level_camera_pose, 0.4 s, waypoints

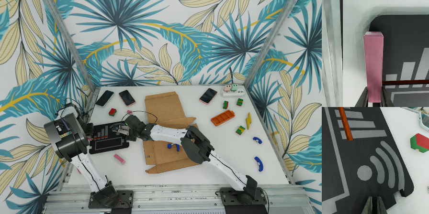R -228 833 477, -66 65 38, 15 -38 91, 6. L -431 823 439, 3 100 1, 98 -3 19, 17. Camera 859, -1 78 62, 100 2 0
R443708369434565538515462591006 L392706360503600501598497519017

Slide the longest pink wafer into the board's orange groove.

R444712368436568536513464592006 L404711358514599495598487518012
